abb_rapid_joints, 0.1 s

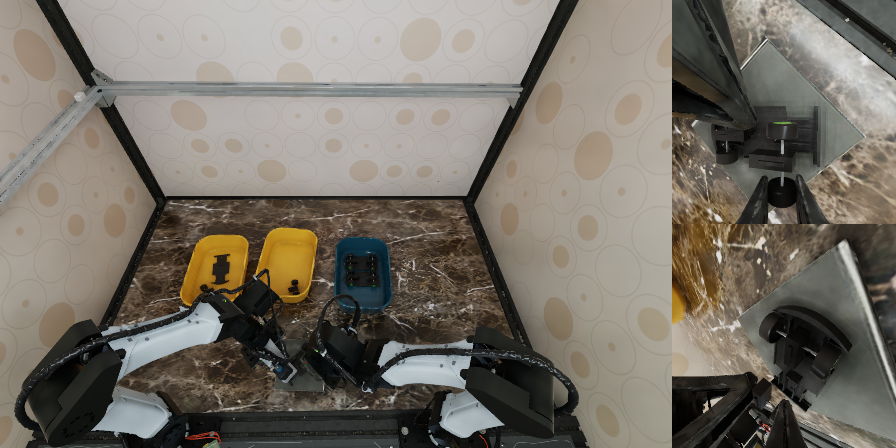R joints 65 82 32 1 -4 100, 139 14 46, 21 63 -75, -49 -59 -64, 0. L joints -42 83 43 -36 26 94, 155 70 46, -13 -47 -87, -68 68 -27, 20. Camera -116 -44 866, 65 -2 -76, -2 -100 2
T_ROB_R: MoveAbsJ [64.7,82.2,32.0,1.3,-4.2,100.4], vmax, fine, tool0;
T_ROB_R: g_MoveTo 0.0;
T_ROB_L: MoveAbsJ [-41.7,83.4,43.3,-36.1,25.7,94.3], vmax, fine, tool0;
T_ROB_L: g_MoveTo 19.9;

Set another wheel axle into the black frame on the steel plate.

T_ROB_L: MoveAbsJ [-42.4,83.6,41.8,-34.7,26.5,94.2], vmax, fine, tool0;
T_ROB_L: g_MoveTo 15.5;
